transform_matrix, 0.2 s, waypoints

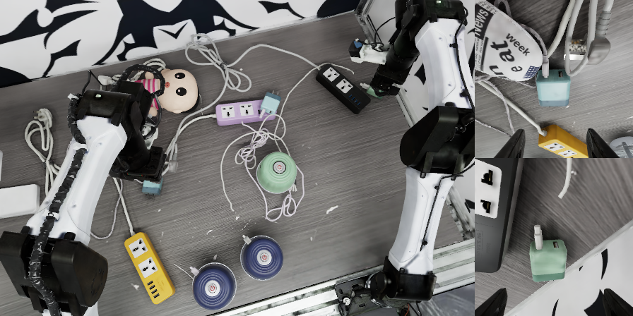R 479 -505 68, 4 -17 -98, 73 -67 15, 89. L 371 147 86, -20 8 -98, -37 -93 0, 58. Camera 147 -4 772, 30 -9 -95, -26 -96 1
right matrix: 0.685 0.728 0.038 0.479 0.722 -0.670 -0.172 -0.505 -0.100 0.146 -0.984 0.068; gripper: 0.089
left matrix: 0.909 -0.366 -0.201 0.371 -0.357 -0.931 0.078 0.147 -0.216 0.000 -0.976 0.086; gripper: 0.058

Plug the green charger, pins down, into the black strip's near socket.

right matrix: 0.691 0.722 0.029 0.478 0.715 -0.678 -0.169 -0.506 -0.102 0.138 -0.985 0.055; gripper: 0.058
left matrix: 0.909 -0.365 -0.200 0.371 -0.357 -0.931 0.078 0.147 -0.215 0.001 -0.977 0.086
